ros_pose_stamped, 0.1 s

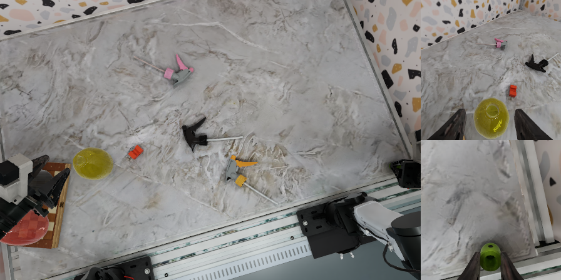R 75 -509 25, 33 -7 -94, -27 -96 -2, 23. L 291 311 187, 62 -64 -44, -71 -70 1, 53. Camera 155 0 764, 17 -4 -98, -27 -96 0
right_pose: {position: {x: 0.0753, y: -0.5089, z: 0.0254}, orientation: {x: 0.976, y: -0.135, z: 0.172, w: 0.014}}
right_gripper: {position: 0.0230}
left_pose: {position: {x: 0.2908, y: 0.3115, z: 0.1872}, orientation: {x: 0.785, y: -0.325, z: 0.484, w: 0.210}}
left_gripper: {position: 0.0529}

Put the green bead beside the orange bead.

right_pose: {position: {x: 0.0676, y: -0.5092, z: 0.0679}, orientation: {x: 0.977, y: -0.134, z: 0.168, w: 0.019}}
right_gripper: {position: 0.0162}
left_pose: {position: {x: 0.2908, y: 0.3114, z: 0.1870}, orientation: {x: 0.785, y: -0.326, z: 0.484, w: 0.209}}
left_gripper: {position: 0.0530}
